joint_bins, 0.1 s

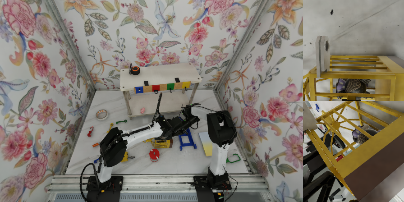R joints 14 117 77 -76 -58 -2, 251 -93 92, -44 77 -47, -21 -60 -77, 0. L joints -60 114 93 -61 -15 -62, 246 -25 99, 31 2 -95, 5 -100 0, 39. Camera -110 31 878, 64 1 -77, 0 -100 -1

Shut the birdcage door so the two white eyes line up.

128 128 128 128 127 128 0 128 128 128 128 128 128 110
